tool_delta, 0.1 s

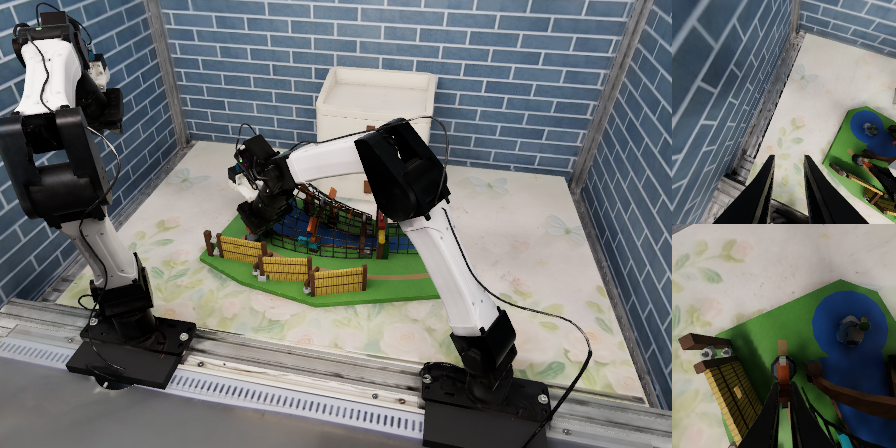R -174 628 797, -39 84 38, 70 0 71, 11. L -444 416 832, -8 82 56, 99 -1 15, 31. Camera 704, 0 62 79, 100 0 0

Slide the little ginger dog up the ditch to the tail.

R482503491501496497489 L500500500500500500501
